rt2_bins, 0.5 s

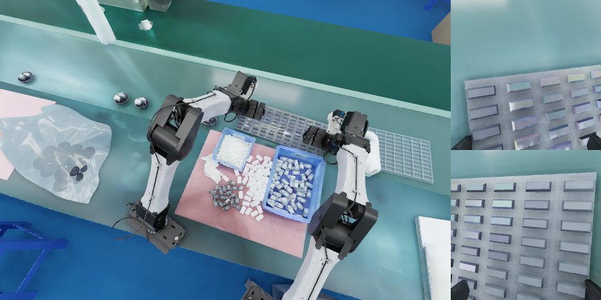R 582 -61 27, 36 40 -85, 32 -90 -29, 95. L 552 211 30, 57 -20 -80, 9 -95 31, 95. Camera 63 -7 798, 33 24 -91, 59 -81 0

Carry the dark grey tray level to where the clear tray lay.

0 127 130 127 129 129 129 1 128 128 128 129 128 129 0
